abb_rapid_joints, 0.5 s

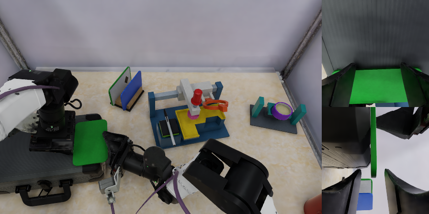R joints 52 135 61 76 -17 -92, 348 157 107, 37 93 3, -2 -2 100, 35. L joints -9 104 87 -76 -16 -109, 336 266 119, -2 27 -96, 99 14 2, 70. Camera 8 5 719, 61 -2 -79, -1 -100 2
T_ROB_R: MoveAbsJ [51.8,135.0,60.7,76.2,-16.6,-91.5], vmax, fine, tool0;
T_ROB_R: g_MoveTo 34.5;
T_ROB_L: MoveAbsJ [-9.4,104.1,86.9,-75.5,-15.6,-108.6], vmax, fine, tool0;
T_ROB_L: g_MoveTo 69.7;

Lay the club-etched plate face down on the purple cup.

T_ROB_R: g_MoveTo 35.0;
T_ROB_L: MoveAbsJ [-10.4,105.7,87.6,-75.8,-13.9,-109.4], vmax, fine, tool0;
T_ROB_L: g_MoveTo 69.9;
